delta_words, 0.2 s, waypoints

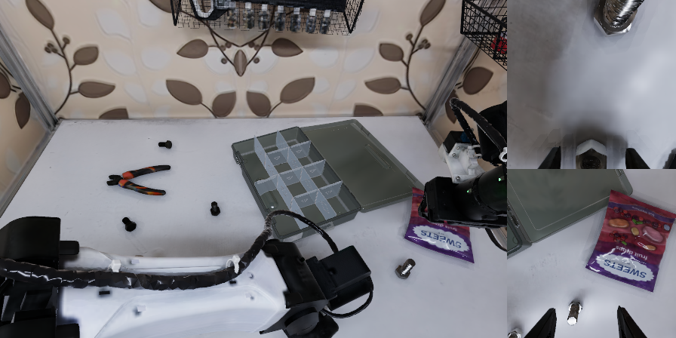R 324 429 295, 5 91 40, 99 0 -11, 50. L 85 550 154, 19 97 13, 59 0 -81, 51. Camera 571, 0 74 68, 100 0 0

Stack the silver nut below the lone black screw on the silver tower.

R right 0 tipaway 0 close 1 L left 5 down 6 near 2 tipnear 1 open 1
